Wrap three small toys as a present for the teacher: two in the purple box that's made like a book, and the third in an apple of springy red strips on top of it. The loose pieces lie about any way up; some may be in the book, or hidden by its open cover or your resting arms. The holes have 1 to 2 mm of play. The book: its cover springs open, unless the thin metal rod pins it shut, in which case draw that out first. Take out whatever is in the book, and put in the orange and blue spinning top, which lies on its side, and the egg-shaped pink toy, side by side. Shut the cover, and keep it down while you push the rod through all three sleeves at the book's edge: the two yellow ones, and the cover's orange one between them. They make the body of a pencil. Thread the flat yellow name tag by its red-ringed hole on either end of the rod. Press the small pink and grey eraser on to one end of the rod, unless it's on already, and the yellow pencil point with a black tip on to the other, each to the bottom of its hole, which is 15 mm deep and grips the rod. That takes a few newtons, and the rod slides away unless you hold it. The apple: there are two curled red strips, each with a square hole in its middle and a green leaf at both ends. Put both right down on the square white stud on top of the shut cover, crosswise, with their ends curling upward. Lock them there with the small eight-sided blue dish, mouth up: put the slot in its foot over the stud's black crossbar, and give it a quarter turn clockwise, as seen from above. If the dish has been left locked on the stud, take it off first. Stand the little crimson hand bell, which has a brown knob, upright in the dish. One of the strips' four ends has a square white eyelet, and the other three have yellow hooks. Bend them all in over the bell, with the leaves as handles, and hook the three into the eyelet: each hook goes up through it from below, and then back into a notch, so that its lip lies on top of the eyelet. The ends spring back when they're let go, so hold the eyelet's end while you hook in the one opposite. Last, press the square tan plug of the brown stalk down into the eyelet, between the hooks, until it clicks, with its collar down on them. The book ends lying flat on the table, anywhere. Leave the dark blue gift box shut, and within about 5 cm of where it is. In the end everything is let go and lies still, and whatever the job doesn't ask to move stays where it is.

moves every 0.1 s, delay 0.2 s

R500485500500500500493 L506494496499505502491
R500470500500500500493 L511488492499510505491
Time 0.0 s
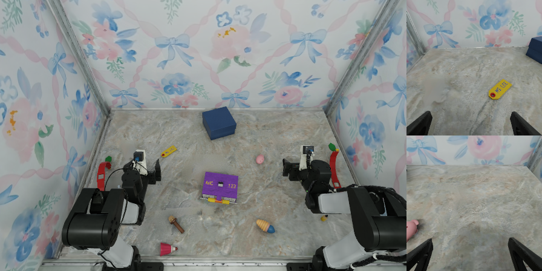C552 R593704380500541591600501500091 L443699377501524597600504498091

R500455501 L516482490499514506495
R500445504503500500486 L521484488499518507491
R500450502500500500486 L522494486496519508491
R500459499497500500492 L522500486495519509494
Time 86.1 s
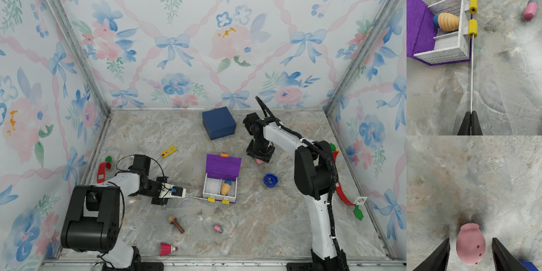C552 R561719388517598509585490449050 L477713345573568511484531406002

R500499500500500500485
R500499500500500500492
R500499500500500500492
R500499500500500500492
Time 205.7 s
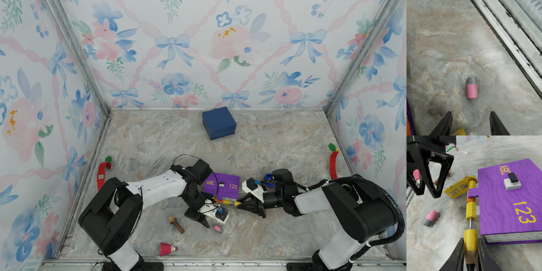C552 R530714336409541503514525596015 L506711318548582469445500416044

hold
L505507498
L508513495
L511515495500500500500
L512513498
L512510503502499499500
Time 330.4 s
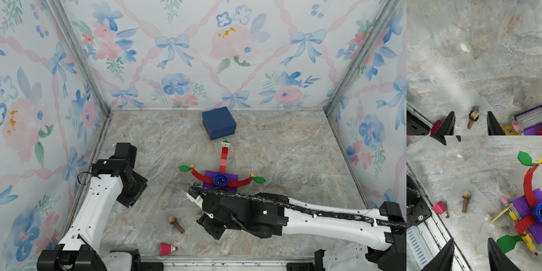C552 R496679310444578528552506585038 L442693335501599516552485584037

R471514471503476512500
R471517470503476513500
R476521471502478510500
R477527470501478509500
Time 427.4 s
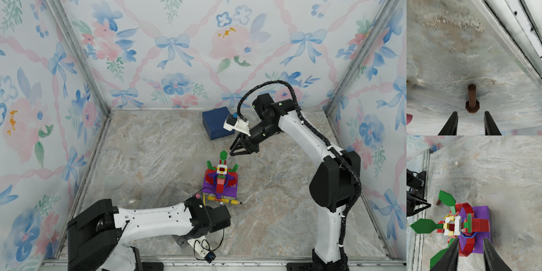C552 R522675368427566484514538592028 L482710311478595523427500431031

hold
R495502499 L498511503501499500500
R491504497500499501500 L496519505
R490506497 L494524505501498500500
R487505497 L492525505
R486503497 L494521506
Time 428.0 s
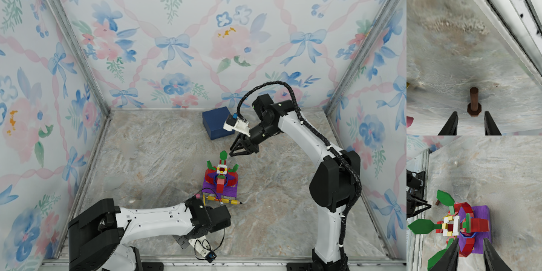C552 R522677368427567484515539591028 L481714311477595523428499431031

R487502498 L496518506
R490501499 L496516505
R493500499 L496512503
R492500499 L496509502
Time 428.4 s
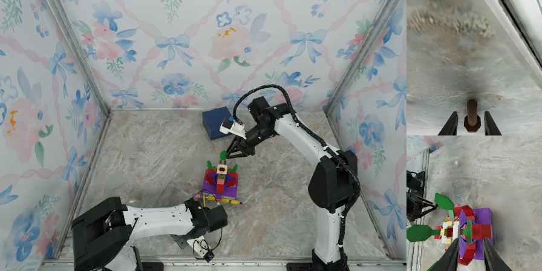C552 R519678367427566483514539591028 L481718312478595523428500430031

R491501498 L496506502
R489503498 L494505501
R489503498 L493505501
R491501499 L493505501
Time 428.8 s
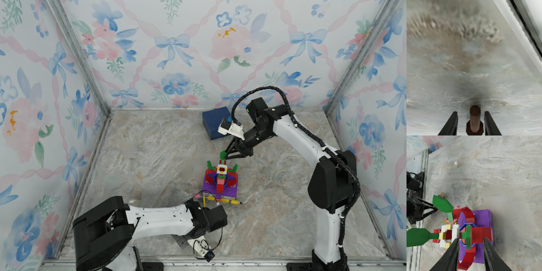C552 R517679367427566483514539591028 L482719313479595524428501431031

R494500500 L494503501
R495499500 L497501501
R496499499
R496499499
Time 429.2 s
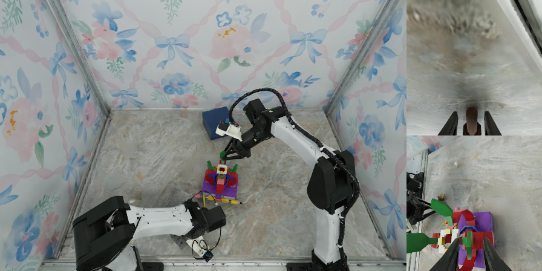C552 R516680367427566484514538591028 L480720313478595524428501430031

R497498499
R497498499
R498498499
R499498500
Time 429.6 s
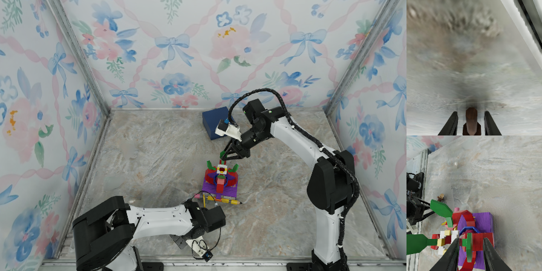C552 R515680367427566484514538591028 L480720313478594524428501430031

hold
hold
hold
hold
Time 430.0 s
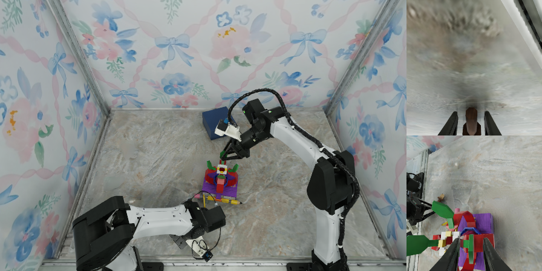C552 R515680367427566484514538592028 L480720313477594524428501430031

R500500500500500500471 L500500500500500500476
R500500500500500500471 L500500500500500500476
R500500500500500501489 L500500500500500500488
hold
hold
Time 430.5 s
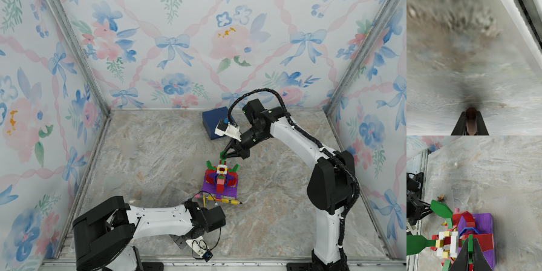C552 R515680367427566484514537592003 L480720313477594524428501430012

hold
L500500500500500500504
hold
hold
hold
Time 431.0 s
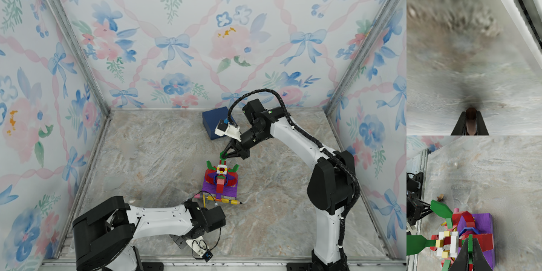C552 R515680367427566484514537592003 L480720313477594524428501430012

R500498500 L501493499
R500496500 L501486498
R500496500 L502479498
R500496500 L504472499
R500496499 L505465501500499497500
R500496499 L503461501500498497500
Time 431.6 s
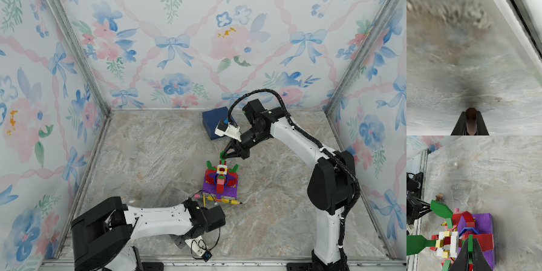C552 R515680367427566484514537592003 L480716313477594524428500430012

R500496499 L503456502499496495500
R500496500 L503453503498495493500
R499496500 L503451504497494491500
R499496500 L502463500497496493500
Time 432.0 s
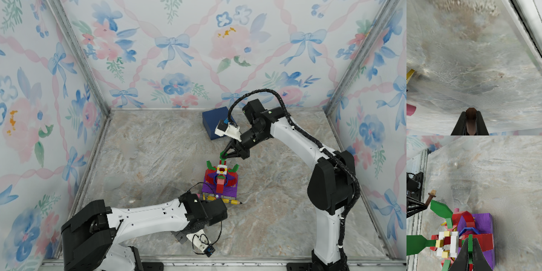C552 R515680367427566484514538592003 L482703316483595525431506428012

R499497500 L504464500497495492500
R499498500 L506463502496494490500
L509457506496492486500
L512452508497491482500
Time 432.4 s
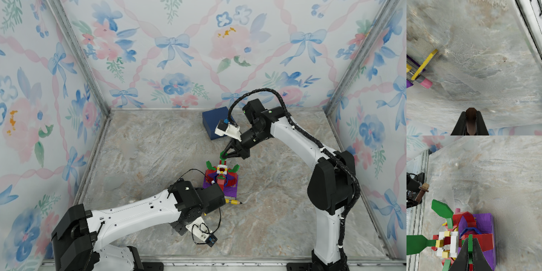C552 R515680367427566484514538592003 L483694318487596523435510424012

L513453507497491481500
L512461504497493483500
L514461505496493482500
L516459506496492480500
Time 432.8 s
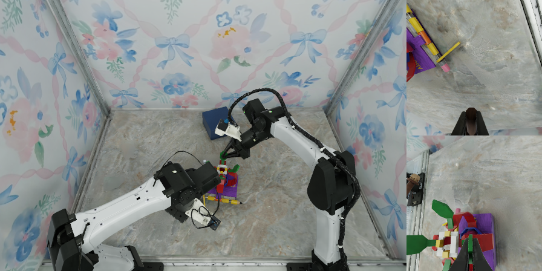C552 R515679367427566484514538592003 L485679322501598521447519417012

L516463505497492482500
L518463507497491480500
L519463508496490478500
L517470507496492482500
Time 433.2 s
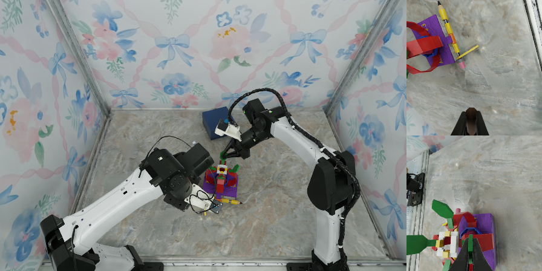C552 R515679367427566484514538592003 L488670325513597521456524414012

L521468508497491479500
L523468509496491478500
L525464514497488474500
L527460517498487471500
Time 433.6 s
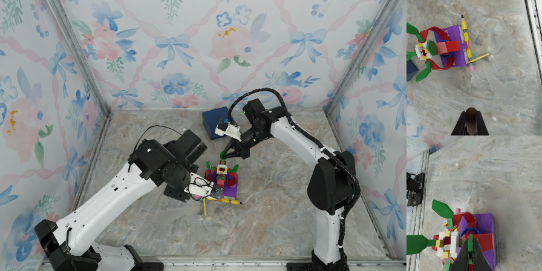C552 R515679367426566484513538592003 L490662328526594520469528409012

L530463518498487469500
L532463520499487468500
L533463521500487467500
L533462522502488466500
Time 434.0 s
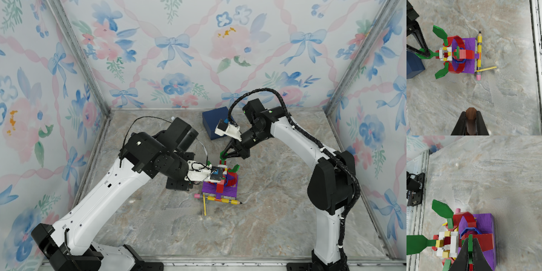C552 R515679367426566484513538592003 L494656333541589522490528405012

L531466521502488466500
L530469521502488466500
L531471522502487466500
L531470524504487465500
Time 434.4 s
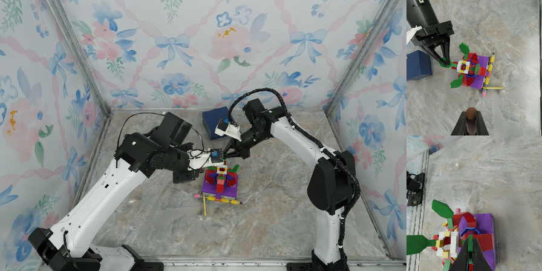C552 R515679367426566484513538592003 L499653339556578528511526404012

L532471524504487465500
L531471524505488464500
L531472525506488464500
L530473526507488464500
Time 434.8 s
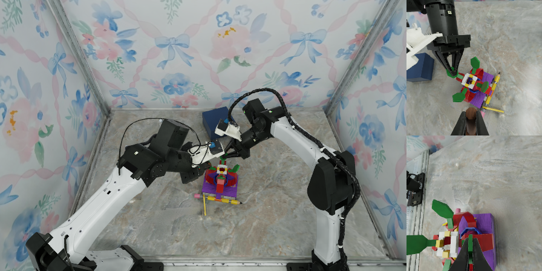C552 R515679367426566484513538592003 L505656344567566535532518407012

L529475526508487464500
L527474525509488465500
L522468520510491470500
L520464516512493474500
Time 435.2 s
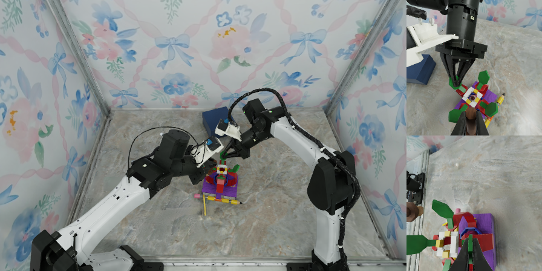C552 R515679367426566484513538592003 L509663350573552544549505413012

L518464514512495477500
L516472511511497481500
L513475509510497483500
L513476508509498485500
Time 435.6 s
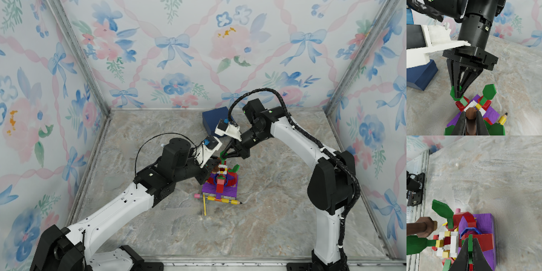C552 R515679367426566484513538592003 L512664353576540551556500417012

L513477507509499486500
L513478506508499487500
L512481505508499488500
L511482504507500489500
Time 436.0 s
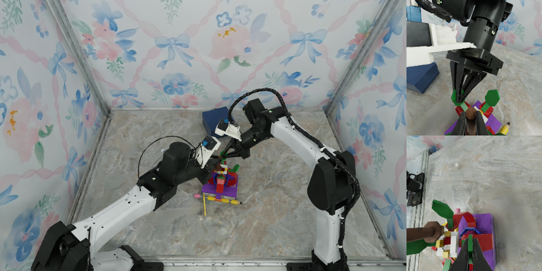C552 R515679367426566484514538592003 L513665355576534555559498419012

L510482503506500491500
R499500498 L509482503506501492500
R499500497 L508482502506501493500
R499500497 L508482502506501493500
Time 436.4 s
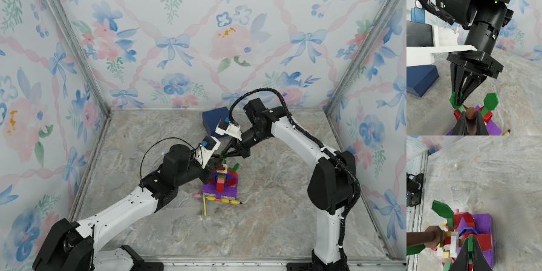C552 R516679368426566485514537592003 L514665356577531556560496420012

R499500498 L508482502506501494500
R499500497 L507482502506501494500
R499500497 L507482501506501494500
R499501496 L506483500506502495500
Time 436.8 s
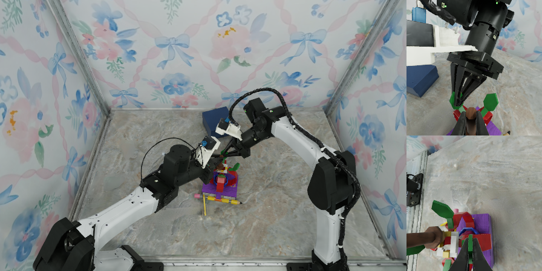C552 R516679368426566485514536592003 L514665356577530557561496421012

R499501496 L505484500505502495500
R499501496 L505485499504502496500
L501492499
R501501503 L499498499
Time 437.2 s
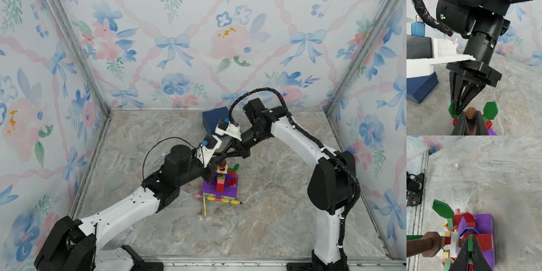C552 R515679366427566483513538592003 L516661357578524557560497420012

R501501503
R501501503
R501501503
R501501503 L498500500
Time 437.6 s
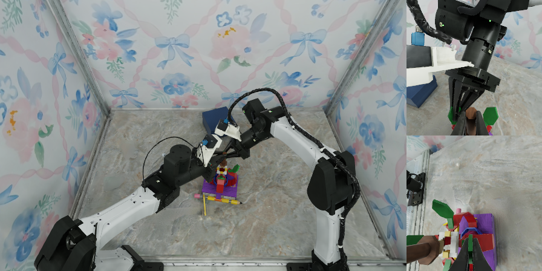C552 R515679366427566483513538592003 L517660356579523557559497419012

R501501503
R501501503
R501501503 L499497500
R501501502 L499496500
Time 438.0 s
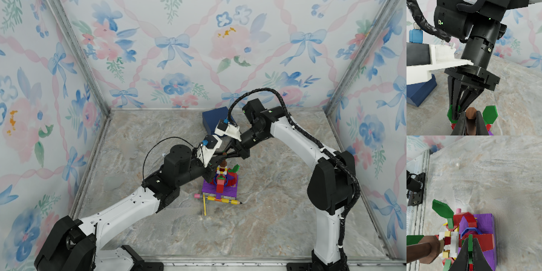C552 R515679366427566483513538592003 L517661356579524556559496419012

L499497500
L500498500
hold
hold
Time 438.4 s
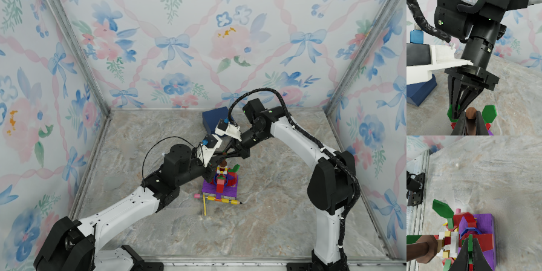C552 R515679367426566484513538592003 L516660356579524556559496419012

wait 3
L500503500502500499500
L500505500504500498500
L499507500505499497500
L499512500506499497500
L499512500504499498500
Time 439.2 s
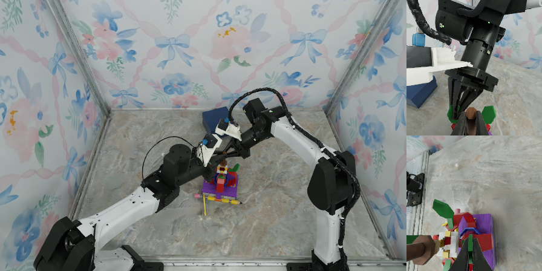C552 R515679367426566484513537592003 L516660356579521557559497419012

L499508501503499498500
L499506502
L499509502
L499512501
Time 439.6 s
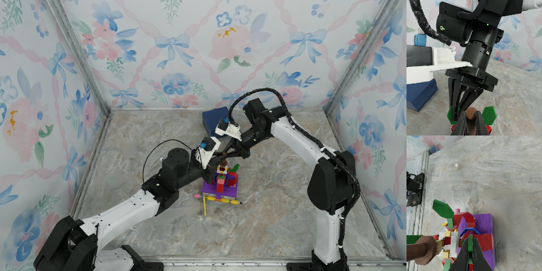C552 R515679367426566484513537592003 L516660356580517558559498419012

L499513501
L499512501
L499508502
L499503501
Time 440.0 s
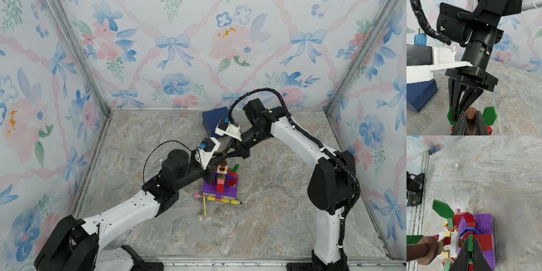C552 R515679367426566484513538592003 L516662356580518557559498419012

hold
hold
hold
hold
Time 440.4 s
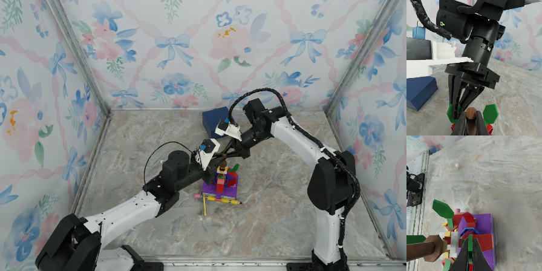C552 R515679367426565484513538592003 L516663356580517558559498419012

hold
L500504499
L500507499
L499509499
L500508500
L500507501
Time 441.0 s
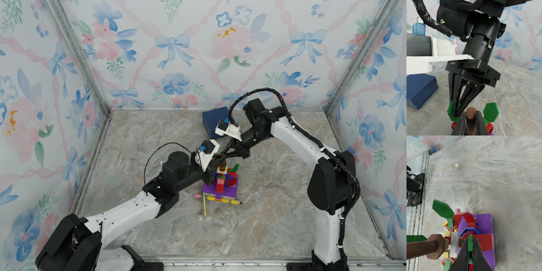C552 R515679367426565484513538592003 L516665356579518558559498420012

L501506501
L501506500
L501508500
L500510500
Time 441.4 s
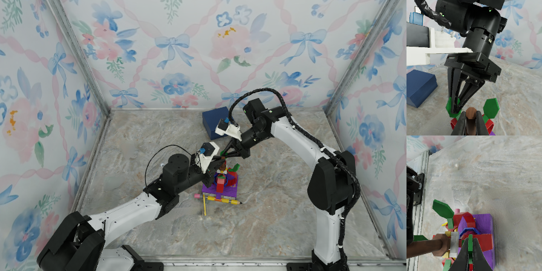C552 R515679367426565484513537592003 L516666356579517558559499420012

L500511500
L501511500
L501511500
L500509500
